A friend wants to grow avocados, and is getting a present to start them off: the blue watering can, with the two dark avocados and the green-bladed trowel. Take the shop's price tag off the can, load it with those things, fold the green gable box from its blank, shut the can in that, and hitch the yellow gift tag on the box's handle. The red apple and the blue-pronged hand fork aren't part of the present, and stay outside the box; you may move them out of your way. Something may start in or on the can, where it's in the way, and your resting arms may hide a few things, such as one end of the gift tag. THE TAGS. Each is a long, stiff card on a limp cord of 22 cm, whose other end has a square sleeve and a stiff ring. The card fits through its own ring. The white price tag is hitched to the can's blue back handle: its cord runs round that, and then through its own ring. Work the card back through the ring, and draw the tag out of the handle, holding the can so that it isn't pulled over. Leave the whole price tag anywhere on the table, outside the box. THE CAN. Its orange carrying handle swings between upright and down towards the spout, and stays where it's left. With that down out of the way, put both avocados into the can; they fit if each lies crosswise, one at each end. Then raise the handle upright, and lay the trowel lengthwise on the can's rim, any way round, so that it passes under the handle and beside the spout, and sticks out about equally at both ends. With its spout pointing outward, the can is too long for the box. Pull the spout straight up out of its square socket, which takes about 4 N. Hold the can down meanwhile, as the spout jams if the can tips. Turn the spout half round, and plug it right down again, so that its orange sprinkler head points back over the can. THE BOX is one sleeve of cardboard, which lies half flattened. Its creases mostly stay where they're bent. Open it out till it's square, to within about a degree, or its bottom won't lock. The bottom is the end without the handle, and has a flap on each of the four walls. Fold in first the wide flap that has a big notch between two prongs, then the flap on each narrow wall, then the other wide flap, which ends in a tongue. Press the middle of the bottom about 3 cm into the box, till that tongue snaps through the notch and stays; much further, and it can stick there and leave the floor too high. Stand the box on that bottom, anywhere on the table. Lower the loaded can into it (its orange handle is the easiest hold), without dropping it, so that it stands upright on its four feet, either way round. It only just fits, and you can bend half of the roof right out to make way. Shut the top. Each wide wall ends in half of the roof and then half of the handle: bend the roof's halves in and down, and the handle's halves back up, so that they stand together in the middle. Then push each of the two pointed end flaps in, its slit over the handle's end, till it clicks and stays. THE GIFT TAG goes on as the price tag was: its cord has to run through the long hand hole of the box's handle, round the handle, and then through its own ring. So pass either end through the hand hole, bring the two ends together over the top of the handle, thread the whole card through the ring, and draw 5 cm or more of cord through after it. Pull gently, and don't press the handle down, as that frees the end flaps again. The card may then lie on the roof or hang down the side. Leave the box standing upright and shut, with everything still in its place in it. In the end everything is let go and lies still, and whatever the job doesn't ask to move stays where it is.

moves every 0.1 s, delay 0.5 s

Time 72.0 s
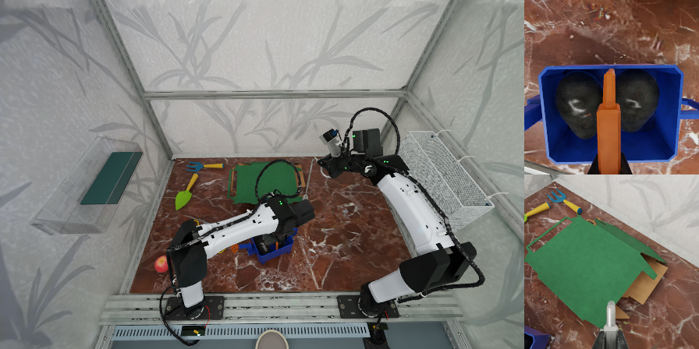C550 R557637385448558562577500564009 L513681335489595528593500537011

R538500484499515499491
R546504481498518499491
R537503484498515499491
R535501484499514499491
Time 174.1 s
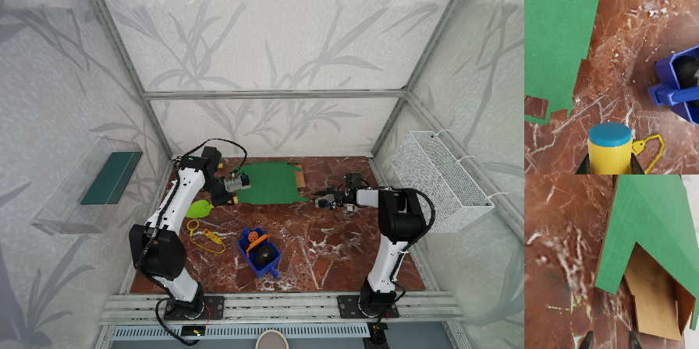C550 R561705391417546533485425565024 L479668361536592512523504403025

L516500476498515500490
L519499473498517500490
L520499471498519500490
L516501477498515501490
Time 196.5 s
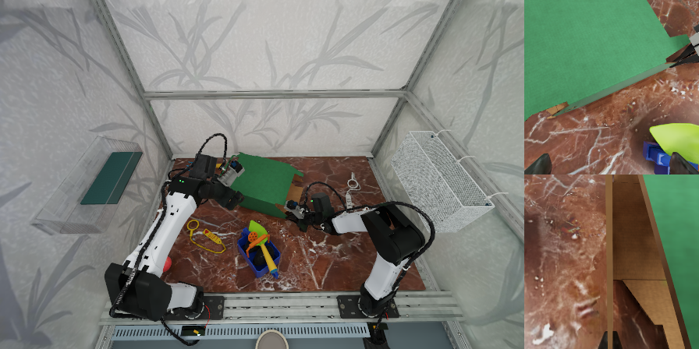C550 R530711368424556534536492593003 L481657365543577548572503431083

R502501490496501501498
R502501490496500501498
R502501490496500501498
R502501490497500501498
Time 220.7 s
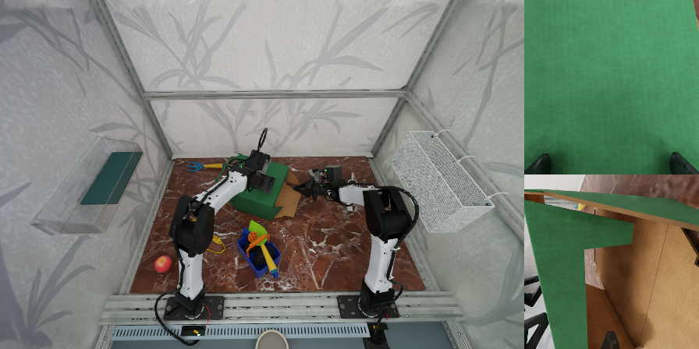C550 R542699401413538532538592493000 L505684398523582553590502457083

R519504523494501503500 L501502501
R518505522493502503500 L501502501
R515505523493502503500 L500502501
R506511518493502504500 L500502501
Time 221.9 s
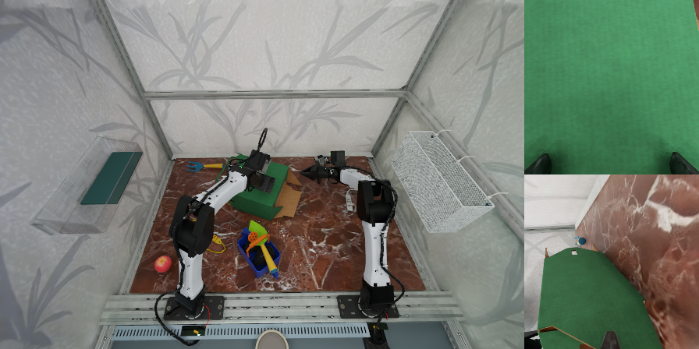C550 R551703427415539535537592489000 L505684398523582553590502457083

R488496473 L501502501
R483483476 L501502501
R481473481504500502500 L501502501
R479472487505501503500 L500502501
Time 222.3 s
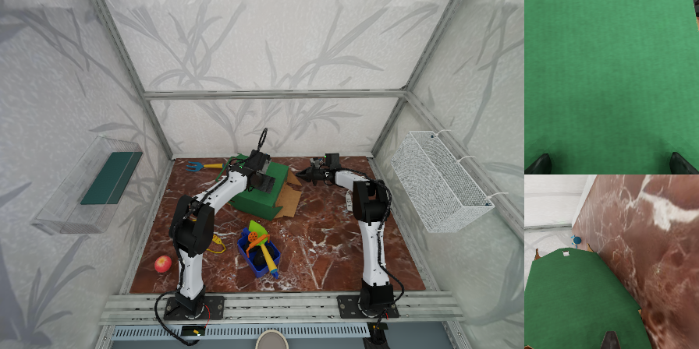C550 R547707427414539534537592488000 L505684398523582553590502457083

R476476489503500503500 L500502501
R476480494502500503500 L500502501
R477481496501500503500 L500502501
R484481497502499503500 L501502501
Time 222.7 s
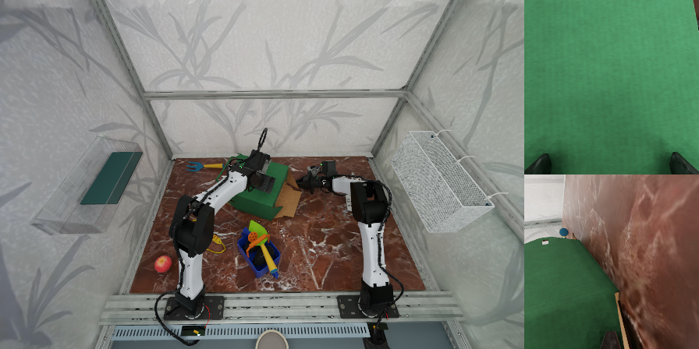C550 R543713419415541532538591483000 L505684398523582553590502457083

R489481496502499503500 L501502501
R505478489502498503500 L501502501
R520475482502498503500 L501502501
R532472475502498503500 L501502501
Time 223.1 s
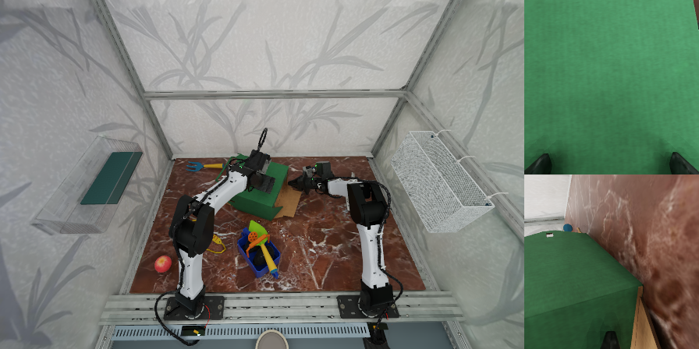C550 R537711417415541534538591485000 L505684398523582552590502457083

R529471479503498503500 L501502501
R532472477502501502500 L501502501
R529478468501502502500 L501502501
R524483466 L501502501
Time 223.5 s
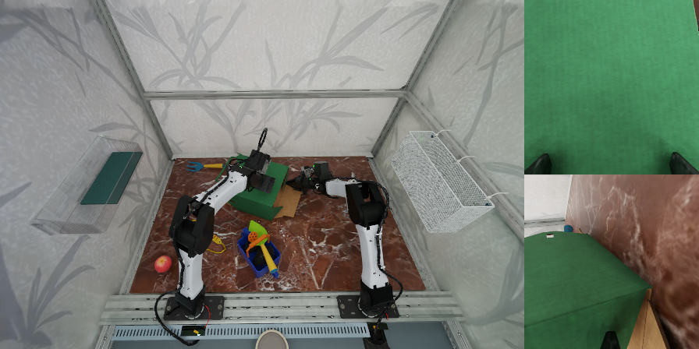C550 R535711417416541534538591484000 L505684398523582552590502457083

R520483465501503501500 L501502501
R517482464502506501500 L501502502
R519484459501508500500 L501502501
R519484465501510500500 L501502501
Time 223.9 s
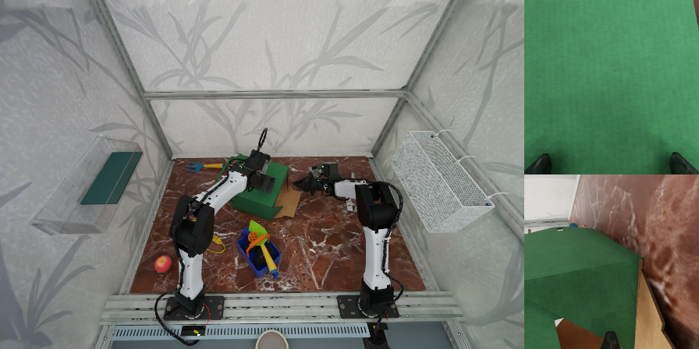C550 R544706411416541537538591484000 L505684398523582552590502457083

R518485475502510500500 L501502501
R517488480502510500500 L501502501
R516491482501509500500 L501502501
R514492484500507500500 L501502501
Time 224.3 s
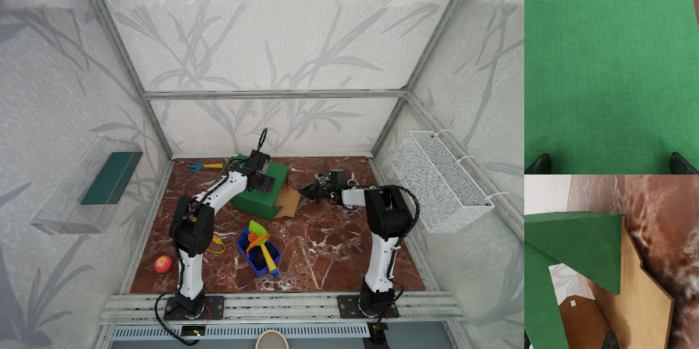C550 R548705399418543538538590481000 L505684398523582552590502457083

R513492487500506500500 L501502502
R512493489500506501500 L501502501
R511495488500505501500 L501502501
R510495488500505501500 L501502501
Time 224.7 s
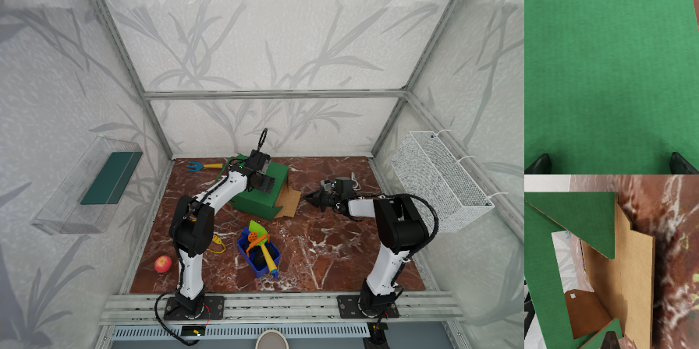C550 R552703390422544544538590479000 L505684398523582552590502457083

R510494488500505501500 L501502501
R510493489500504501500 L501502501
R509494492500503501500 L501502502
R508495494 L501502502
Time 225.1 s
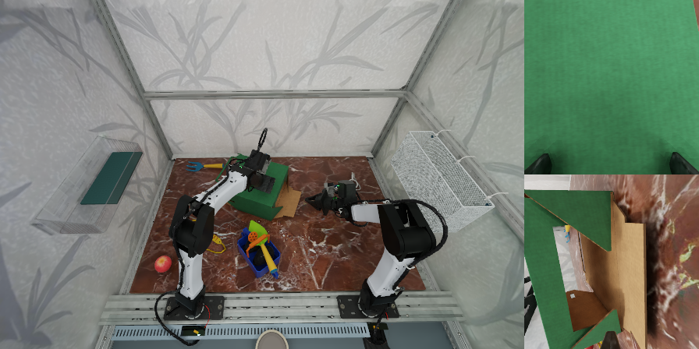C550 R554702386424544548538590477000 L505684398523582552590502457083

R507497495 L501502502
R506497494 L501502501
R506497494 L501502502
R506497494 L501502502
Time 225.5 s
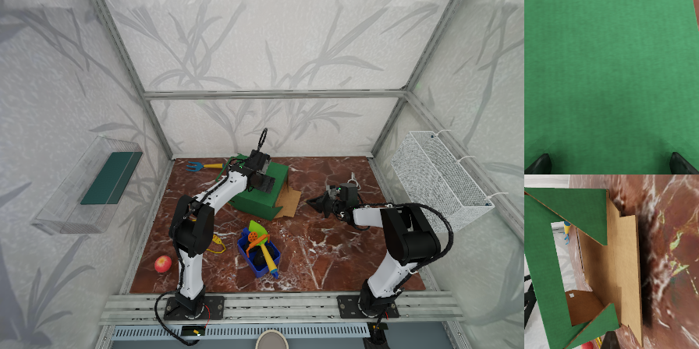C550 R555702384426545550538589476000 L505684398523582552590502457083

R506497494 L501502501
R506497494 L501502501
R505497496 L501502501
R503498498 L501502502
R500499498 L501502501
R499500498 L501502501
R500500498 L501502501
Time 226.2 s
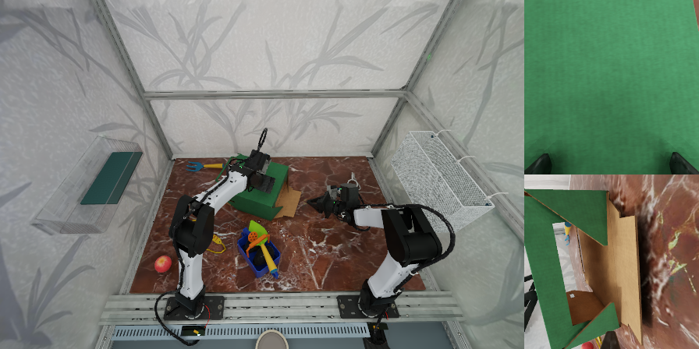C550 R556702383426545551538589476000 L505684398523582552590502457083

L501502502
L501502502
L501502502
L501502501
R499499498 L501502501
R499499499 L501502502
L501502502
L501502502
L501502501
R495511502499494498500 L501502501
R492522505497488495500 L501503502
R489531508496485493500 L501503502
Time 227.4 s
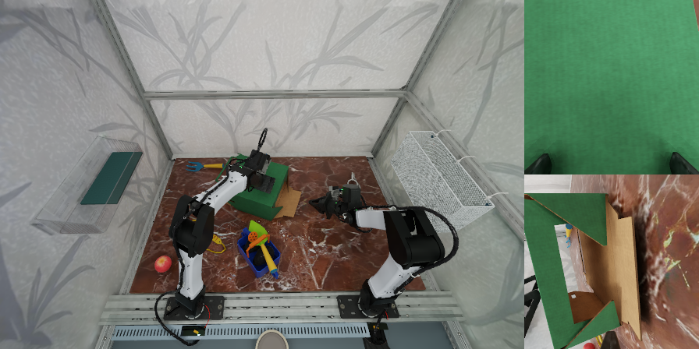C550 R557701383427545552537589475000 L505684398523582552590502457083

R489535508495484492500 L501503501
R489532502495486493500 L501503501
R489528499495488495500 L501503502
R489524498496490497500 L501503502
R488521498496491498500 L501503502
R489516497497493498500 L501503502
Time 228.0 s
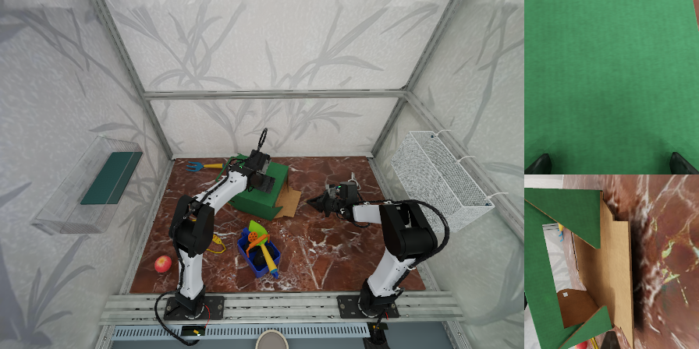C550 R556705386425548545542588477000 L505684398523582552590502457083

R489513497497494499500 L501503502
R489513498497495499500 L501503502
R489515499497495499500 L501503502
R488517499497495499500 L501503502
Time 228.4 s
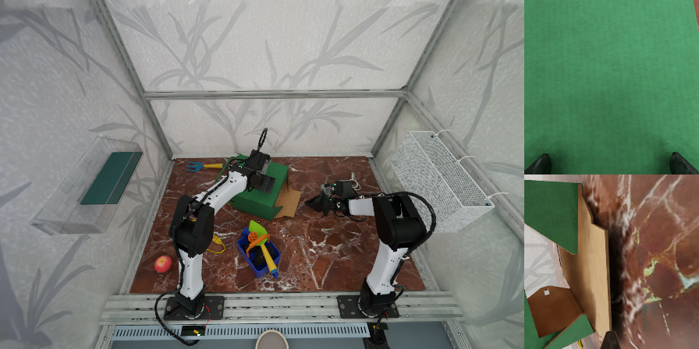C550 R555712388424553538548585479000 L505684398523582552590502457083

R489516499497495499500 L501503502
R491513499497495499500 L501503502
R493510499497496500500 L501503502
R493509497497497500500 L501503502
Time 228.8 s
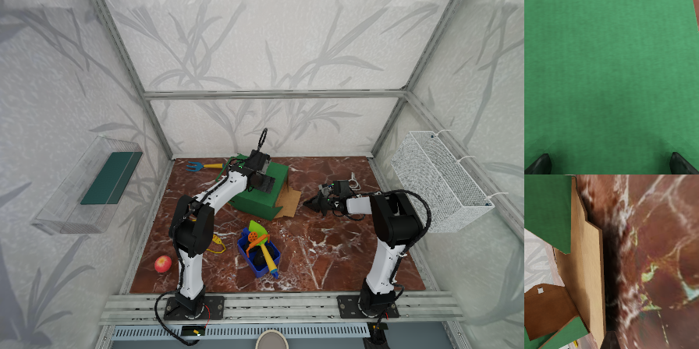C550 R553713388423553536550584481000 L505684398523582552590502457083

R494510496497497500500 L501503502
R494510496497497500500 L501503502
R494510495497497500500 L501503502
R494510496497497500500 L501503502
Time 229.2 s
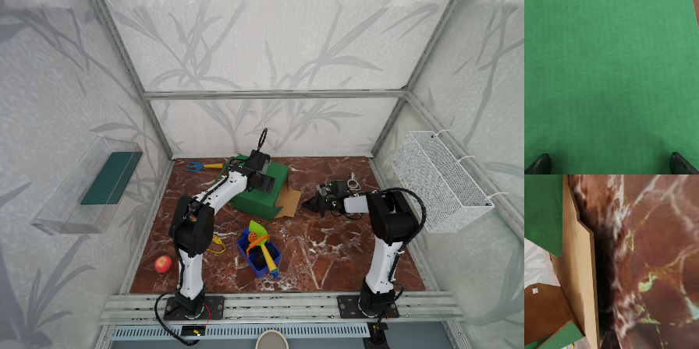C550 R552715389423554534551584482000 L505684398523582552590502457083

R494510495497497500500 L501503502
R494510496497497500500 L501503502
R494510496497497500500 L501503502
R494510495497497500500 L501503502
R494510496497497500500 L501503502
R494510496497497500500 L501503502
R494510496497497500500 L501503502
R494510496497497500500 L501503502
R494510496497497500500 L501503502
R494508496497497500500 L501503502
R496504497 L501503502
R498500499 L501503502
L501503502
L501503502
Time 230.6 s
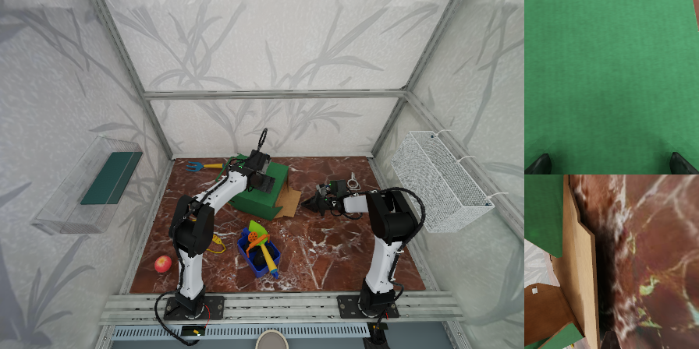C550 R551716389423554533551584482000 L505684398523582552590502457083

L501503502
R495500501 L501504502
R490500503 L501504502
R487496504500500502500 L501504502
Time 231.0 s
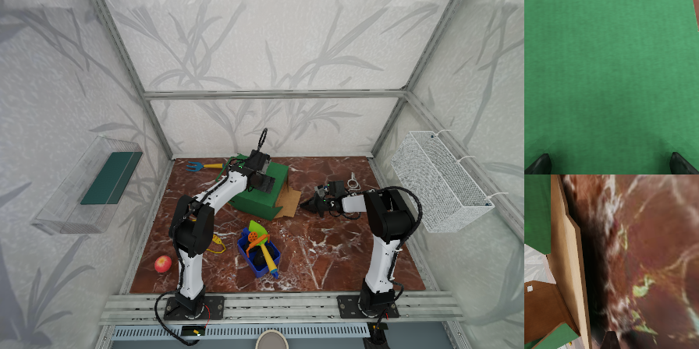C550 R550718388422555531552583481000 L505684398523582552590502457083

R488492505 L501504502
R490486507502502505500 L501504502
R490481509503502508500 L501504502
R487476510505502512500 L501504502
R483473509507501515500 L501504502
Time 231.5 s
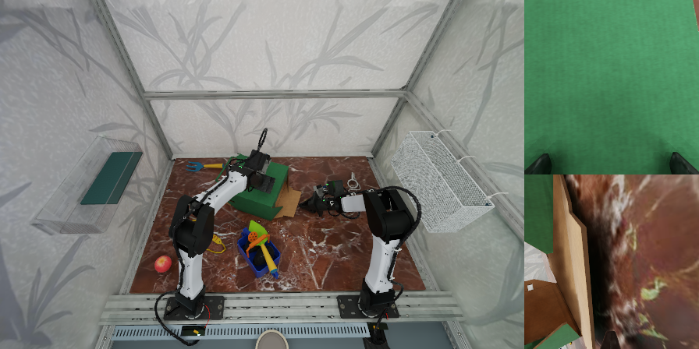C550 R548717388422555529552584482000 L505684398523582552590502457083

R481475508507500516500 L501504502
R482480506507500516500 L501504502
R483484505506500516500 L501504502
R484485504506500515500 L501504502
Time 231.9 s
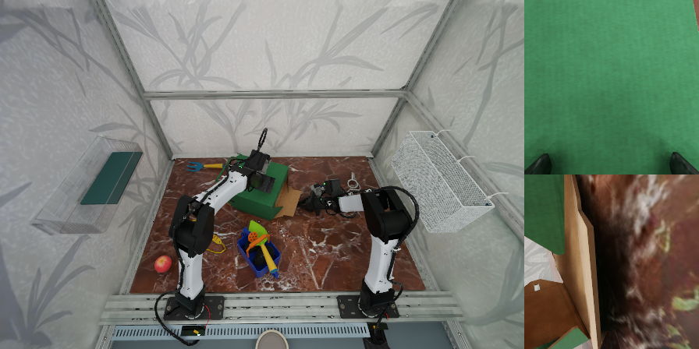C550 R545715389420552530548585481000 L505684398523582552590502457083

R481481506507500516500 L501504502
R479478507509499516500 L501504502
R477477508510499515500 L501504502
R477477507510499513500 L501504502
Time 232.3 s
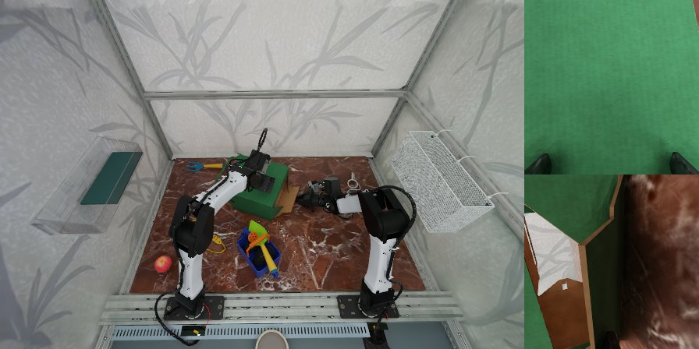C550 R540710392414539533536592486000 L505684398523582552590502457083

R478477508509500512500 L501504502
R479476509509500510500 L501504502
R480477511509500509500 L501504502
R480478511509501508500 L501504502
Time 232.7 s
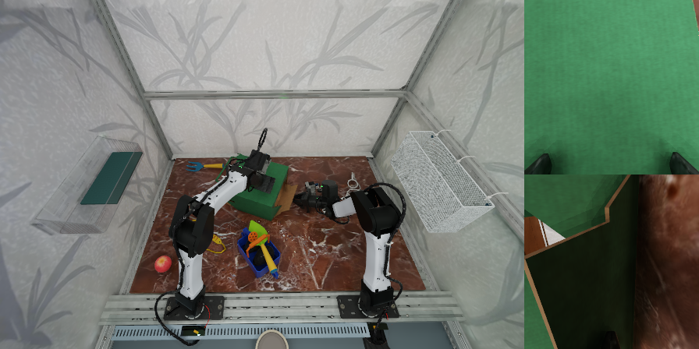C550 R536710393410528534525596487000 L505684398523582552590502457083

R483480510508501507500 L501504502
R486482509508502505500 L501504502
R487483508507502504500 L501504502
R487483508507502504500 L501504502
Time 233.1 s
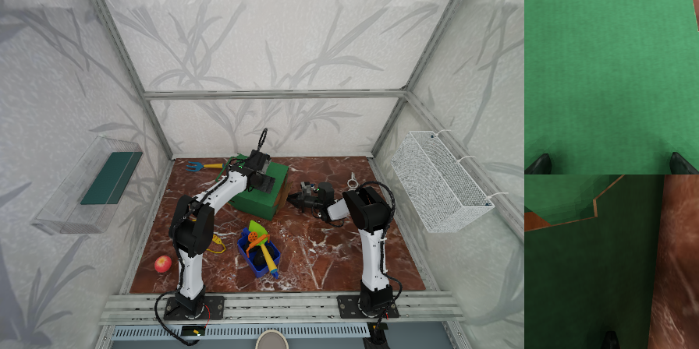C550 R530709394408519534516598489000 L505684398523582552590502457083

R486484509507502503500 L501504502
R486484509507502503500 L501504502
R485485509507502503500 L501504502
R485486508506502503500 L501504502
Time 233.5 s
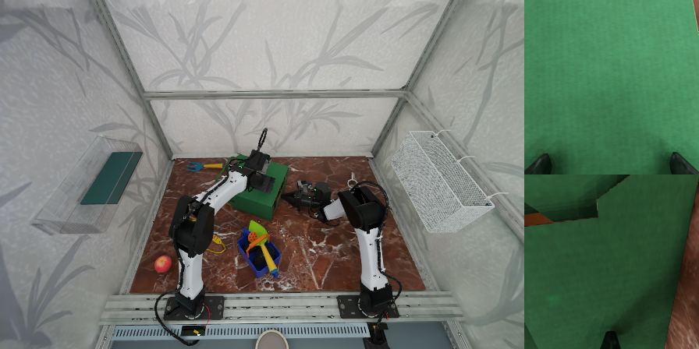C550 R527708396407515534513599490000 L505684398523582552590502457083

R484487507506502503500 L502505502
R484488507506502503500 L502505502
R486489506505502503500 L503505502
R488489504505502502500 L503505502
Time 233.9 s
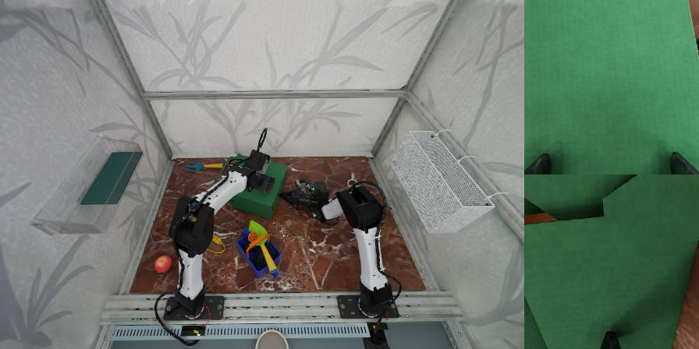C550 R525707397407514534512599491000 L505684398523582552590502457083

R490490503504502502500 L503505502
R490490503504502502500 L504505502
R490490503504502502500 L503505503
R490490503504502502500 L503505503
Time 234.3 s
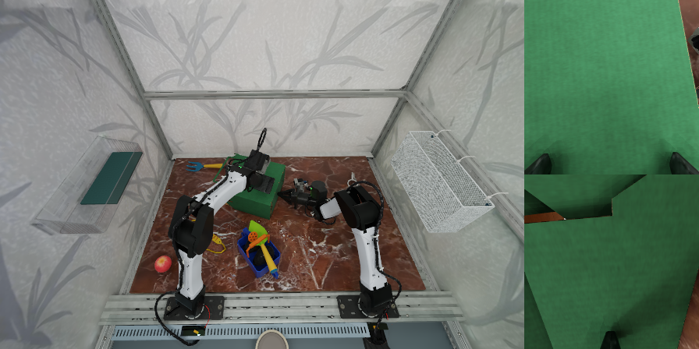C550 R522706398407512533510599493000 L504684397522582552590502457083

R490490503504502502500 L503505502
R490490503504502502500 L504505502
R492491502504502502500 L504505503
R496492502504501501500 L504505503
R498493501503500501500 L504505503
R499493501503500501500 L504505503
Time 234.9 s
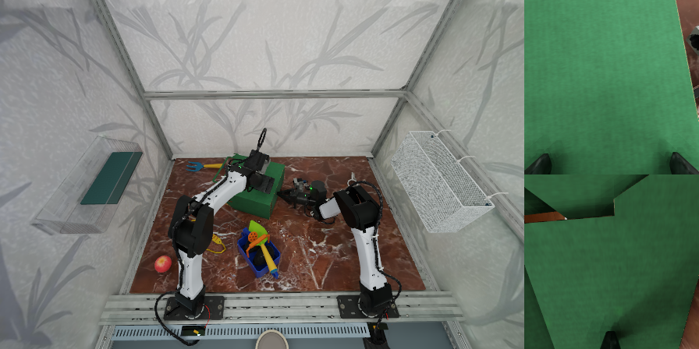C550 R522706399407512534510599493000 L504684397522583552590502457083

R499493501503500501500 L505505503
R499493501503500501500 L504505503
R499493500503500501500 L504505503
R499493500503499501500 L504505503
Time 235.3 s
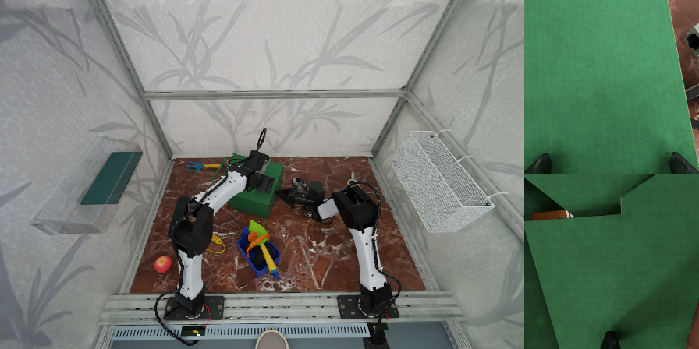C550 R520705399407511536509599494000 L504684397522583552591502458083

R499494500503499501500 L504505503
R499493500503499501500 L504505503
R499494500503500501500 L504505503
R499494501503500501500 L504505503
R499494501 L504505503
R503492500502498499500 L504508501499500501500
R508491499501496497500 L503511498498500501500
R507487500501496496500 L502513495496500502500
R505482501500497495500 L502516494495500502500
R506483501500498497500 L502516494495500502500
R506483501 L502515494495500502500
R506483501 L502515494495500502500
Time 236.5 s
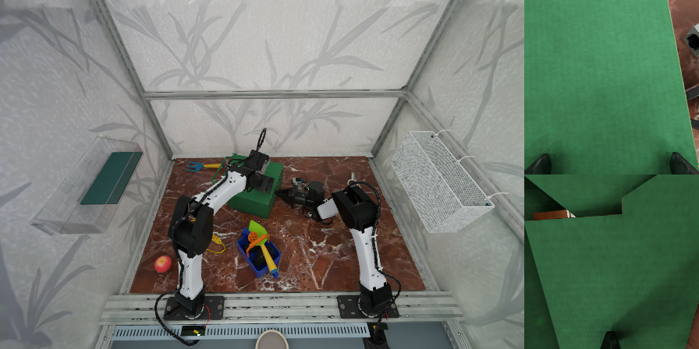C550 R520705399407511536509599495000 L504684397522583552591502458083

R506483501 L502516494495500502500
R505483501 L502515494495500502500
R505484501 L502515494495500502500
R505488501 L502515494496500502500
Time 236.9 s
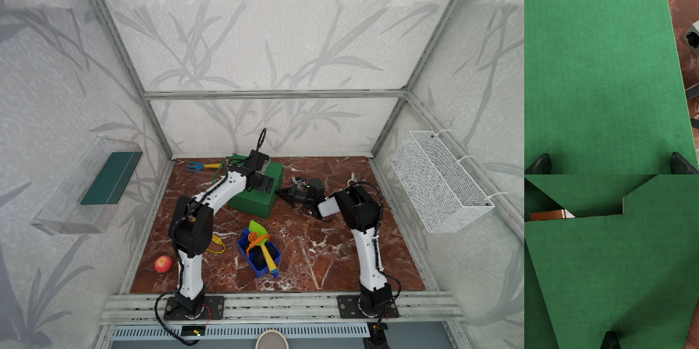C550 R520705399407515533513599493000 L504684397522583552591502458083

R504493501 L502515494496500502500
R504494502 L502515494496500502500
R504494502 L502515494496500502500
R501494503 L502515494496500502500
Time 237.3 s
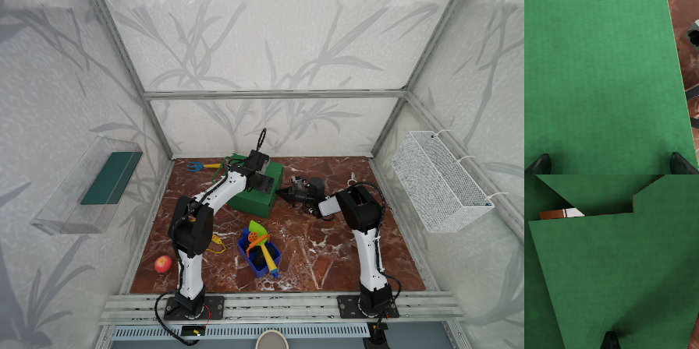C550 R520703399407515533514599493000 L504684397522583552591502458083

R498495504 L502516494495500502500
R495495505 L502516494495500502500
R493495506 L502515494496500502500
R491497506 L503514495496500502500
R490500505 L504512495496500502500
R489505504 L504512495496500502500
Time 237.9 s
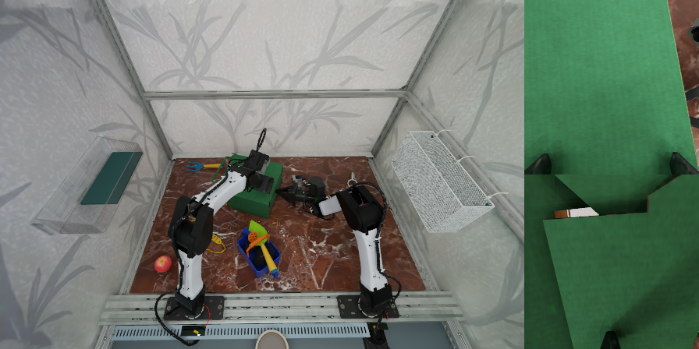C550 R520703399406515532514599494000 L504684397522583552591502458083

R489508504 L504512496496500502500
R488511504 L505512496496501502500
R488514503 L505512496496501502500
R491516502497501499500 L505512497497501502500
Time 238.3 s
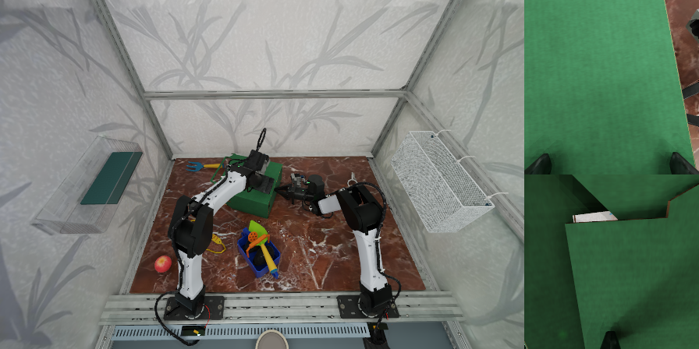C550 R518700401406514532513599496000 L504684397522583552591502458083

R494517501497502499500 L505512497497501502500
R498517501496502499500 L505512498497501502500
R499517501496502499500 L506512498497501502500
R499517500496501499500 L506512498497501502500
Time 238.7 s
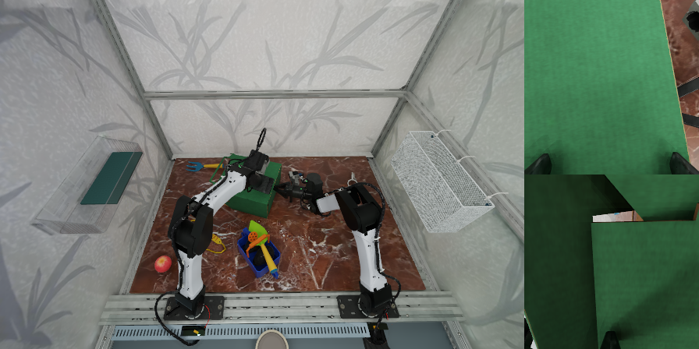C550 R516698401406512531512599498000 L503684396521584551591502458083

R498517500496501499500 L506512498497501502500
R499516500496501499500 L506512498497501502500
R499517501496501499500 L505512498497501502500
R499517501496502499500 L505512498497501502500
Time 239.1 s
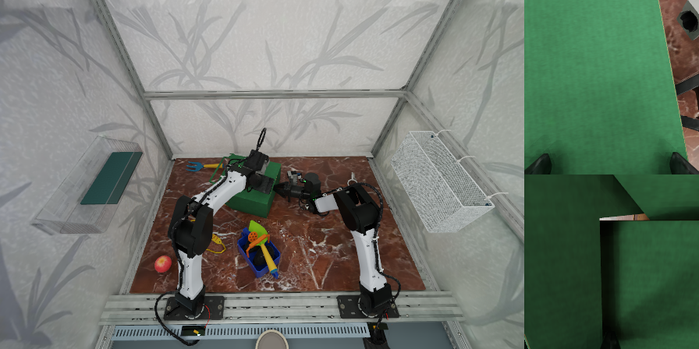C550 R515698402406512532513599499000 L503684396521584551591502458083

R499517501496502499500 L506512498497501502500
R499517501496502499500 L506512498497501502500
R499517501496501499500 L505512498497501502500
R499517500496501499500 L506512498497501502500
R499517500497501499500 L506512498497501502500
R499517501496502499500 L505512498497501501500
R499517501496502499500 L506512498497501501500
R499517501496502499500 L506512498497501502500
R506517498496501498500 L504508498498501501500
R513517496496500497500 L503503499
R520516493496500496500 L501499499499500500500
R527516492495500495500 L500495500
R536512487493503492500 L500495501
R543503485493506490500 L501495501
R547494484494509489500 L501495503
R549491485494511487500 L501495503
R538500490494510490500 L500495504
R536509490492510489500 L500495504
R535515489491510489500 L500495504
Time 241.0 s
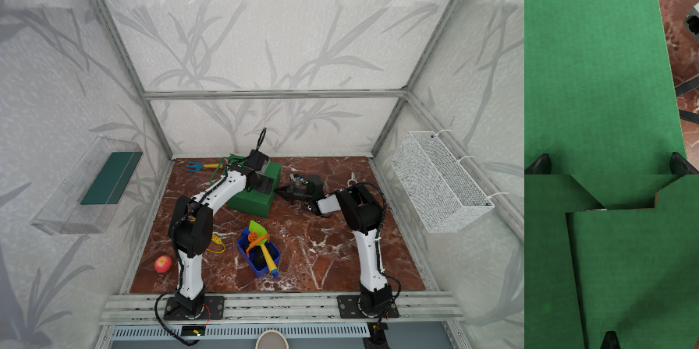C550 R520702399407518531517598495000 L503684396521585549591502458083

R536516487490510489500 L500495504
R531511491493509491500 L500495504
R528509493494508493500 L500496504
R525512492494507493500 L500496505
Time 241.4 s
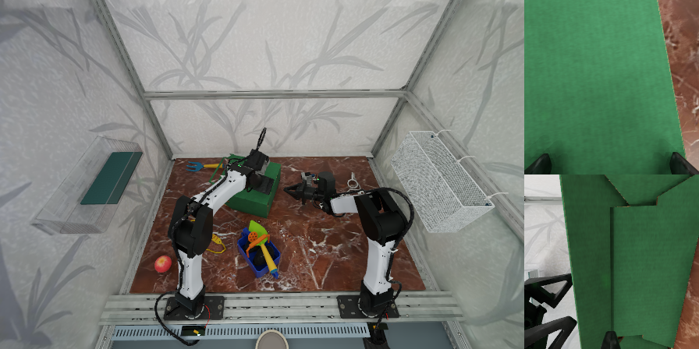C550 R530694395411525538524597493000 L503684395521585549591502458083

R526513491493507493500 L500496505503499500500
R525511492494507494500 L500496505503499500500
R524509492494506494500 L500496505503499500500
R523510492494506495500 L500496505503499500500
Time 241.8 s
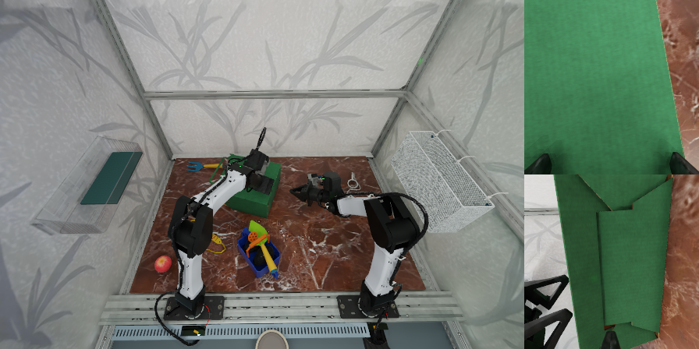C550 R536694393415533542531594488000 L504684395521585548590501457083

R522511492494506495500 L500496505503499500500
R521512492494506495500 L500496505
R518512493495505496500 L499497504
R516512494495504497500 L500497504
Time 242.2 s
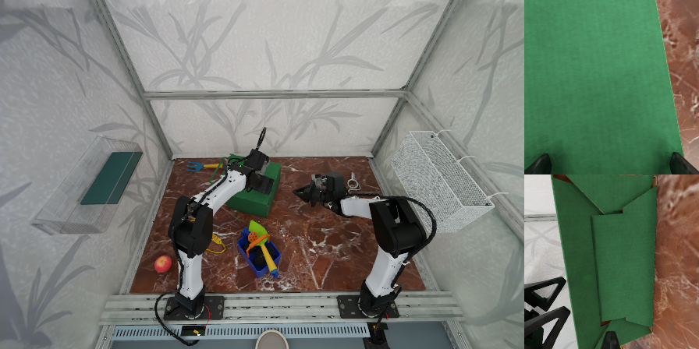C550 R540693392419537544534593484000 L504684395521585548590501457083

R515512495496504497500 L500497504
R514512495496504497500 L500497504
R514511495496503498500 L500497504
R514511495496503498500 L500496504
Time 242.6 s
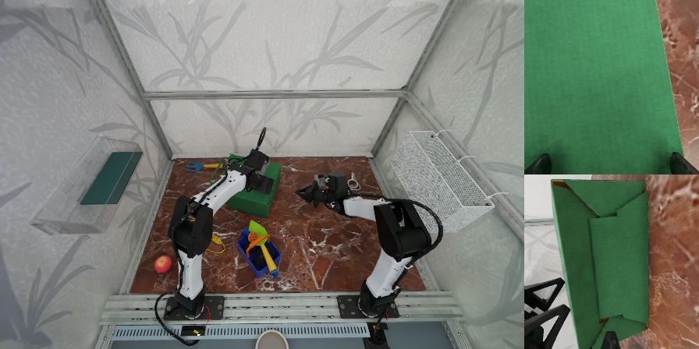C550 R542693391421540546536591482000 L504684395521585548590501457083

R513510495497503498500 L500497504
R513510495497503498500 L500497504
R513510495497503498500 L500497504
R513510495497503498500 L500497504
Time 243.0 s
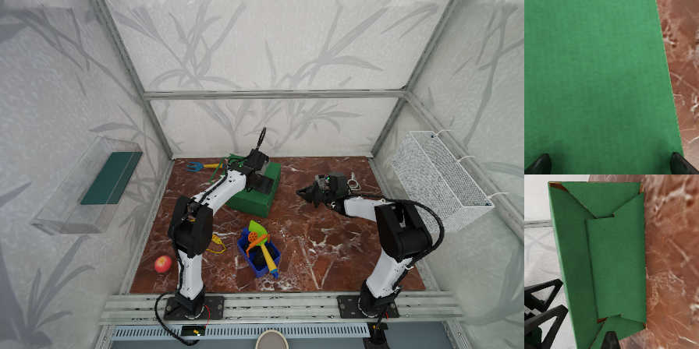C550 R543693391422541546537591481000 L504684395521585548590501457083

R513509495497503498500 L500497504
R513509495497503498500 L499497504
R511507497497503499500 L499497504
R508506497498502499500 L500497504
R508506497498502499500 L500497504
R508506497498502499500 L500497504
R508506498 L500497504
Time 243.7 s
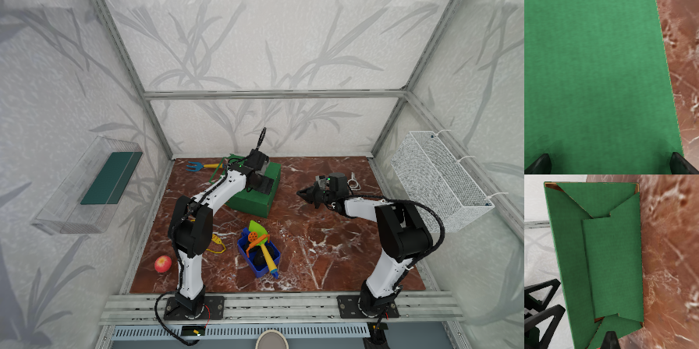C550 R544694390422542546537591480000 L504684395521585548590501457083

R508506498 L500497504
R507504498 L500497504
R505503499 L500497504
R505503498 L500497504
R505504498 L500497504
R505504498 L500497504
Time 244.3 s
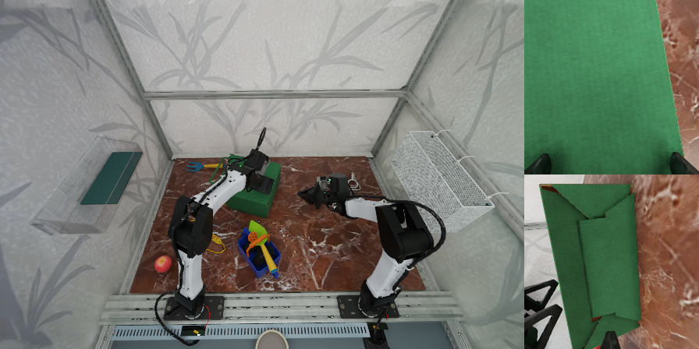C550 R545695390423543547537590479000 L504684395521585548591501457083

R505504499 L500497504
R505503499 L500497504
R505503499 L500497504
R505503499 L500497503
R505503499 L500497504
R505503499 L500497503
R504503499 L500497503
R502503499 L500497503
R501502499 L500497503
L500497503
L500497503
L500497503
